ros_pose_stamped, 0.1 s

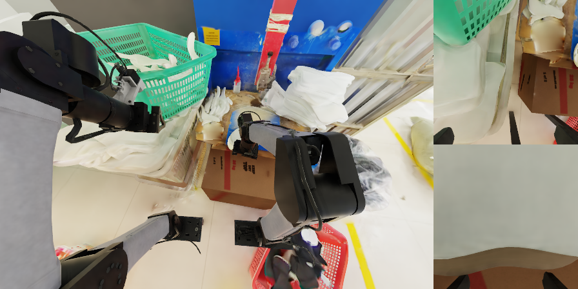R 331 -115 14, 12 -3 -99, -19 -98 1, 68. L 274 218 311, 49 0 -87, 0 -100 0, 92. Camera 47 -17 583, 51 7 -86, 6 -100 -4
right_pose: {position: {x: 0.3312, y: -0.1152, z: 0.0144}, orientation: {x: 0.994, y: -0.094, z: 0.062, w: 0.008}}
right_gripper: {position: 0.0677}
left_pose: {position: {x: 0.2742, y: 0.2179, z: 0.3110}, orientation: {x: 0.968, y: 0.000, z: 0.251, w: 0.002}}
left_gripper: {position: 0.0920}

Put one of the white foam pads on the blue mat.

right_pose: {position: {x: 0.3321, y: -0.1130, z: 0.0172}, orientation: {x: 0.993, y: -0.093, z: 0.071, w: 0.006}}
right_gripper: {position: 0.0682}
left_pose: {position: {x: 0.2741, y: 0.2178, z: 0.3111}, orientation: {x: 0.968, y: -0.001, z: 0.251, w: 0.002}}
